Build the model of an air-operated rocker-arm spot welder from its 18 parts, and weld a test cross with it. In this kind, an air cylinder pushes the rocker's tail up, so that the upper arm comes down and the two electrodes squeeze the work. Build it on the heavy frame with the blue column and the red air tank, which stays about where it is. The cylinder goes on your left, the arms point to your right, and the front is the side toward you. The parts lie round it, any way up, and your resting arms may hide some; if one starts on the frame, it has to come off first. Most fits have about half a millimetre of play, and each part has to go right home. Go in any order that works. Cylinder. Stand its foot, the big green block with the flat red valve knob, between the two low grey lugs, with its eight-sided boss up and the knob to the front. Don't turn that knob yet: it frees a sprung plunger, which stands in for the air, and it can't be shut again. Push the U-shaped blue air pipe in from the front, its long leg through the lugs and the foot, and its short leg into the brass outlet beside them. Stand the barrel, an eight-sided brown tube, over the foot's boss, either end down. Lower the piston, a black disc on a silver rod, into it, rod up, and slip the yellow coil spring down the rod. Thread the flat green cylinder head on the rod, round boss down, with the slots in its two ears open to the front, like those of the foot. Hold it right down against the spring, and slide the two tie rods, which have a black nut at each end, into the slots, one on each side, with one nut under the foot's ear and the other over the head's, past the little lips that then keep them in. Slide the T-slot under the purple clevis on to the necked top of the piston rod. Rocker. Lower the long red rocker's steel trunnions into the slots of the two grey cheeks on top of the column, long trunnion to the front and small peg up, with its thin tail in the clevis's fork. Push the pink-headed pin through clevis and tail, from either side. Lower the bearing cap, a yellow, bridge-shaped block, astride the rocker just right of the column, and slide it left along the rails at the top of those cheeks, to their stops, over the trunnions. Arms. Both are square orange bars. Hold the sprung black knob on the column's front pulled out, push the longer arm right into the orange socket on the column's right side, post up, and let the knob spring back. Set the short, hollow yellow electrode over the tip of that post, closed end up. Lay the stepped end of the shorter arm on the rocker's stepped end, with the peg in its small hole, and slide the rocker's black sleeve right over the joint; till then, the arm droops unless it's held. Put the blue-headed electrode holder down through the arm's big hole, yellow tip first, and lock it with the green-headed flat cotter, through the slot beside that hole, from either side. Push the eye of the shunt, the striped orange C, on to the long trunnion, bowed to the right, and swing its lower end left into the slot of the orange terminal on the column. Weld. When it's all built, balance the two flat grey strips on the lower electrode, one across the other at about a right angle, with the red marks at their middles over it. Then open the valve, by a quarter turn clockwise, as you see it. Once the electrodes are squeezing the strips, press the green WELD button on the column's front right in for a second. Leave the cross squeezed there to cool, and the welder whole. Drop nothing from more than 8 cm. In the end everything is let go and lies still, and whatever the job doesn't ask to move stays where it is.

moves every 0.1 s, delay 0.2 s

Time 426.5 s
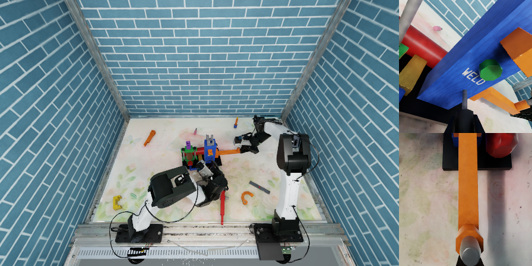C550 R557699383446584493489501599000 L516696364506519598569429510018

R488487499
R489487499
R489487499
R489488499
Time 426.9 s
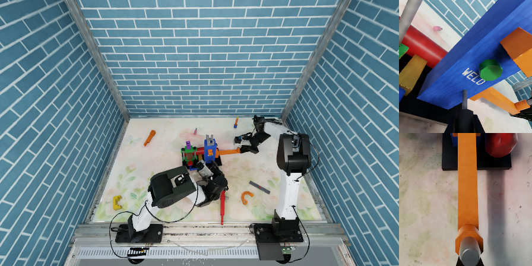C550 R557699383446584493490501599000 L516696364506519598569429510018

R489490499501499503500
R489490499501499504500
R489490499501499504500
R489490499501499504500 L500500499500500501519
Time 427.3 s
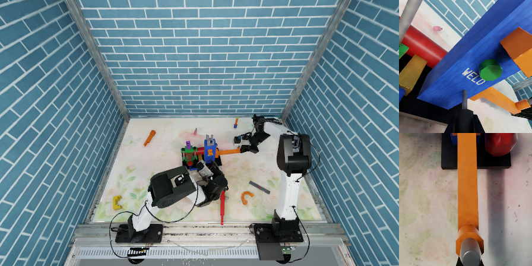C550 R557698383449586494490501599000 L516696364506519598569429510018

R489490499501499504500 L500500499500500501519
R489490499501499504500 L500500500500500501516
R489490499501498504500 L497498504
R489490499501498504500 L495498507501499503500
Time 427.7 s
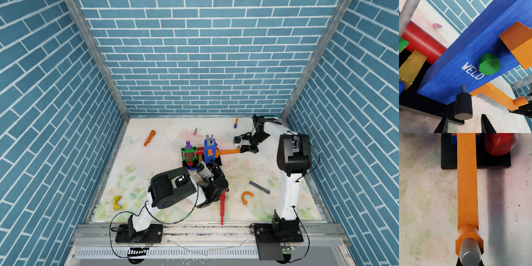C550 R557698383449586494490501599000 L518696362508520598568428509035

R489490499501498504500 L496498506501499503500
R489490499501498504500 L496497503501499502509
R489490499501498504500 L498497498500499501509
R489490499501498504500 L499497494500500500505
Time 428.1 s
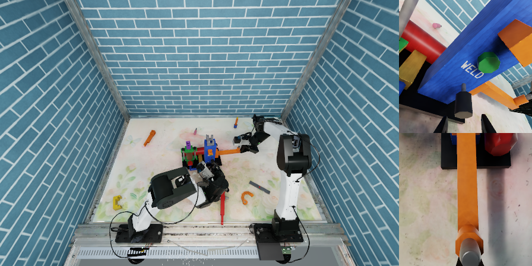C550 R557698383449586494490501599000 L517696362507520598569429509037

R489490499501498504500 L500497493
R489490499501498504500 L499498487
R489490499501498504500 L501498483
R489490499501498504500 L501498480
